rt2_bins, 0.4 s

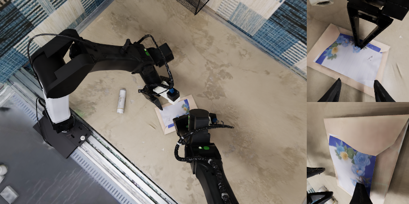R 283 -18 21, 27 47 -84, -41 -73 -54, 0. L 300 64 37, -17 -72 -67, -99 12 11, 51. Camera 142 -2 771, 17 14 -98, 64 -77 1

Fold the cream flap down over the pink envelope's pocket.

0 128 128 130 128 127 128 255 112 143 131 136 136 188 119
